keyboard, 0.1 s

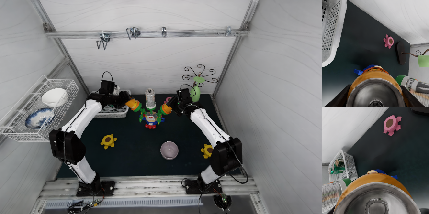R 70 639 550, -36 68 64, 69 66 -31, 66. L -214 629 591, 46 68 58, 76 -64 14, 66. Camera 882, 0 76 65, 100 0 0

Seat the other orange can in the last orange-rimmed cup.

R> a1 f2 x40 L> x40
